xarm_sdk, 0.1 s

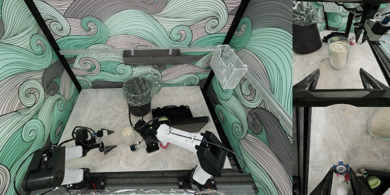R 173 -45 82, 4 11 -99, 95 31 7, 38. L 224 174 91, 32 -93 -19, -94 -33 2, 95. Camera -114 -41 868, 65 1 -76, -1 -100 -2
right.set_servo_cartesian([173.2, -44.5, 82.2, 176.1, -5.2, 108.6])
right.set_gripper_position(339)
left.set_servo_cartesian([223.8, 173.5, 90.8, 174.4, -78.8, -65.2])
left.set_gripper_position(848)

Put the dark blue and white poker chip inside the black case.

right.set_servo_cartesian([219.3, -25.7, 115.0, 175.8, -2.0, 109.5])
right.set_gripper_position(0)
left.set_servo_cartesian([223.7, 173.3, 91.0, 173.8, -78.8, -64.6])
left.set_gripper_position(850)
